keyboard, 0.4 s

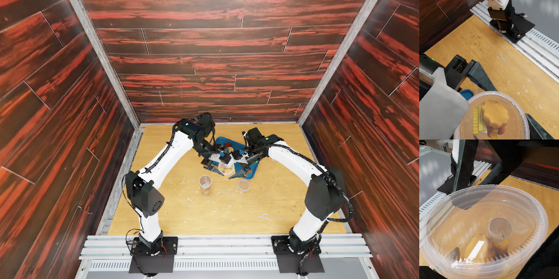R 70 659 365, -86 42 -31, -38 -10 92, 65. L 59 605 352, 70 65 -29, -57 27 -78, 66. Camera 881, -1 77 64, 100 1 0

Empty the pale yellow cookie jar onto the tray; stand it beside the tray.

R> x16 L> s2 q1 l1 x40
